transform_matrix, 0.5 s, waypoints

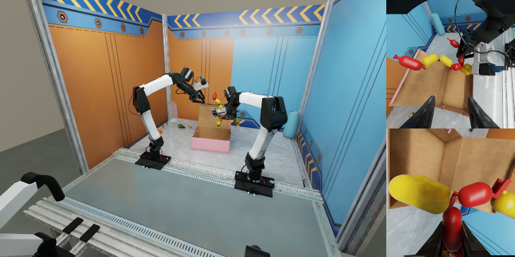R 286 -91 242, 64 29 -71, 64 32 70, 25. L 249 68 353, 37 -71 -59, -93 -29 -23, 53. Camera -828 -270 634, 86 33 -39, 36 -93 0
right matrix: -0.431 0.639 0.637 0.286 0.902 0.318 0.292 -0.091 -0.016 0.700 -0.714 0.242; gripper: 0.025
left matrix: 0.008 -0.928 0.371 0.249 -0.637 -0.291 -0.714 0.068 0.771 -0.231 -0.594 0.353; gripper: 0.053

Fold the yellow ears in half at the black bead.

right matrix: -0.742 0.357 0.567 0.225 0.397 0.916 -0.058 -0.099 -0.540 0.182 -0.822 0.230; gripper: 0.000
left matrix: 0.199 -0.980 -0.017 0.241 -0.807 -0.154 -0.570 0.067 0.555 0.127 -0.822 0.269; gripper: 0.052
